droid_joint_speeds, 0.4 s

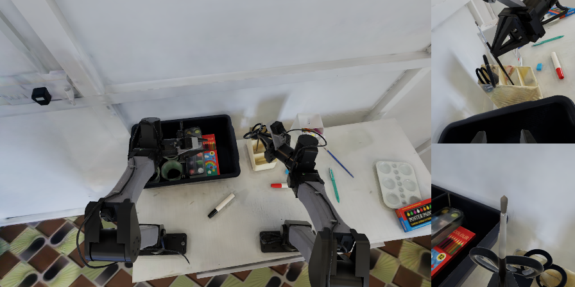R joints -5 62 27 16 -39 -15, 331 -145 192, 78 57 -26, 60 -80 3, 5. L joints -3 77 45 -8 73 63, 287 57 214, 17 -96 -21, -92 -8 -39, 30. Camera -89 15 900, 49 0 -87, -2 -100 -2

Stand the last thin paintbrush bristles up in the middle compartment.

[0.01, 0.17, -0.10, 0.21, 0.00, -0.02, 1.00, 0.00, 0.00, 0.00, 0.00, 0.00, 0.00, 0.68]
